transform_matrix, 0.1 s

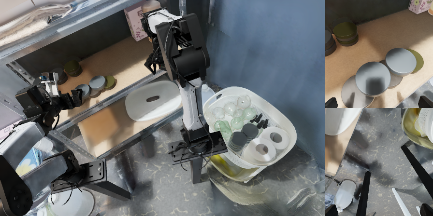R 304 -179 445, -7 6 -100, -64 -77 0, 94. L 309 217 475, 87 -19 -46, -21 -98 1, 94. Camera -242 -147 1046, 54 1 -84, -19 -97 -14
right matrix: 0.764 -0.641 -0.071 0.304 -0.638 -0.768 0.058 -0.179 -0.092 0.000 -0.996 0.445; gripper: 0.094
left matrix: 0.455 -0.210 0.866 0.309 -0.085 -0.978 -0.192 0.217 0.887 0.014 -0.462 0.475; gripper: 0.094

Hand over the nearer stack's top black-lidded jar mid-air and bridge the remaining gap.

done
